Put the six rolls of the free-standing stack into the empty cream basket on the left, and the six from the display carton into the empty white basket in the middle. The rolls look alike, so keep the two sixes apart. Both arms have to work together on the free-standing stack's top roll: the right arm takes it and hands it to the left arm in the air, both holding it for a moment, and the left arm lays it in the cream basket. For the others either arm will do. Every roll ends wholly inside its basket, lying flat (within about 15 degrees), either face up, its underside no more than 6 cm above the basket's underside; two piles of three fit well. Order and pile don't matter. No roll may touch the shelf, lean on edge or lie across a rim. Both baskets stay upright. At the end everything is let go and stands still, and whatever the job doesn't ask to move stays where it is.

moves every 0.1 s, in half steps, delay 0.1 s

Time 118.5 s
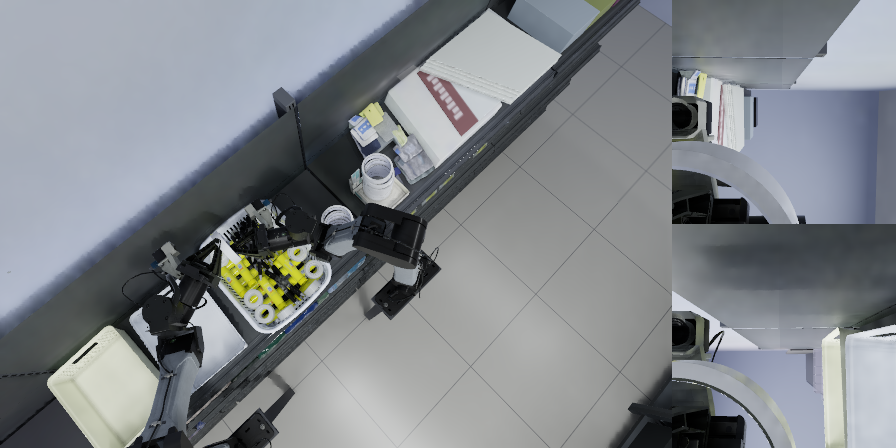C572 R436726304402502480501600500009 L435707306541500591497400501010

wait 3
R500502498498500500522
R500502498498500500522
R518502513500498500516 L484502486
R536502529 L472506472495500493492
R567506540516498490500 L455514443486500500492
R593510545527498479500 L443518417479500507492
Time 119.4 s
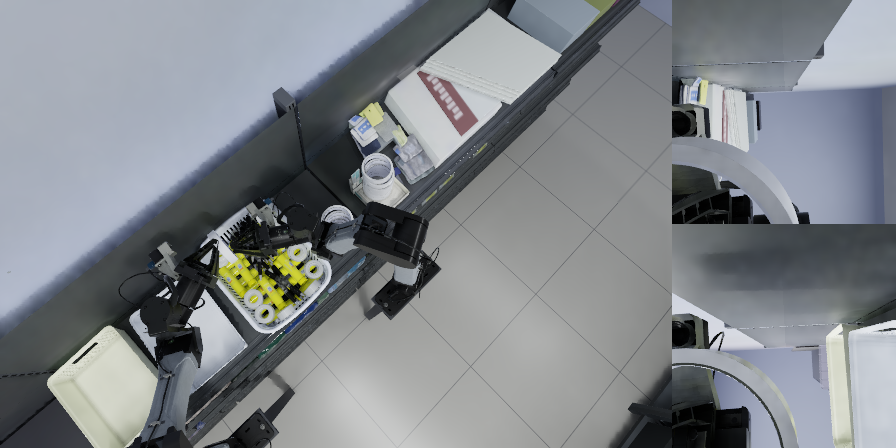C572 R439727307402504480506600495030 L430709304539502592501400502009

R598502534539496477500 L449508404475504519492
R589496526551490481500 L460500406478508527492
R584500520555488479500 L466504411479510533492
R580502523557488480500 L463494418483512538492
R575484528563486482500 L455486415484512544492
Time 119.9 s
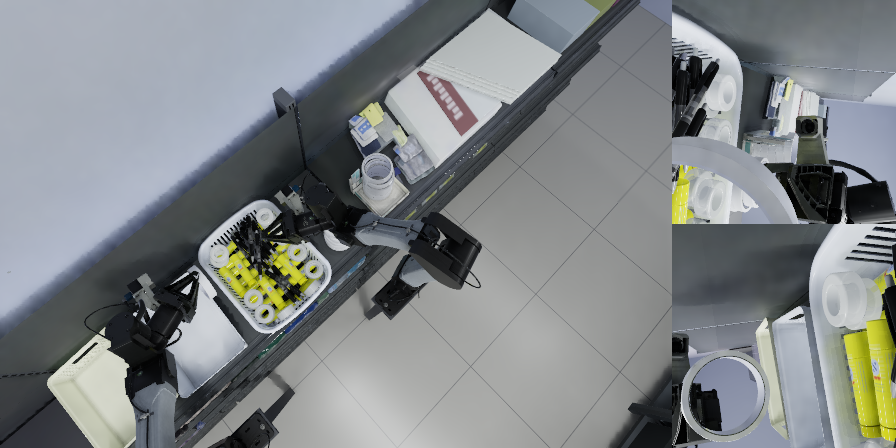C572 R460732313408535480534594508030 L419720285535534587513406532009

R572472536567484483500 L449486412483512548492
R577472541573482480500 L441496403480512554492
R585476544576482474500 L431508398476510559492
R592480549581482469500 L420518390471508565492
R598480554586482463500 L413526385464508568492
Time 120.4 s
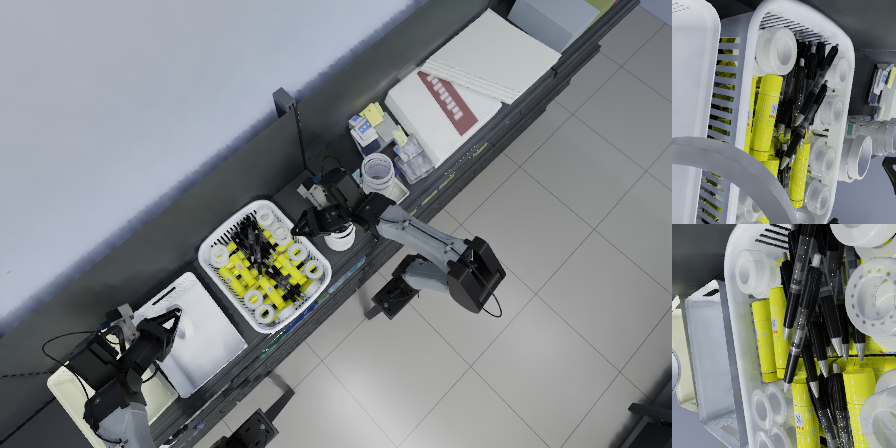C572 R479730316422561486554577534030 L407726264527563572537424553009

R601484558586480459500 L409532381460508567492
R603488561585480453500 L406538374457506567492
R605494561582482449500 L405542368453504566492
R607496559578484444500 L408548360447502561492
R611506562574486444500 L417558355444500555492
